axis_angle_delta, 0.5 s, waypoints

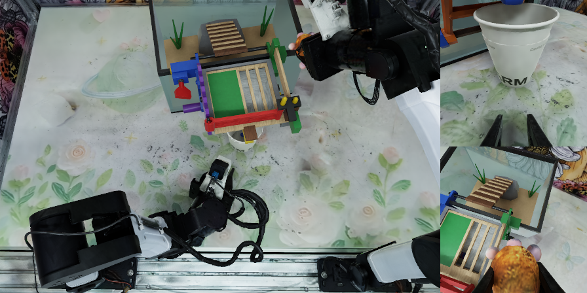R 382 -149 313, 58 30 -76, 48 -88 1, 42. L 232 5 38, 85 -38 -37, -41 -91 0, 28. Camera -1 3 844, 34 2 -94, 1 -100 -2

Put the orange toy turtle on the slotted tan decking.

right position: -1.3 9.9 -2.2; rotation: -0.08 0.11 0.99 23.5; gripper: 3.7
left position: 0.0 0.0 0.0; gripper: 2.8
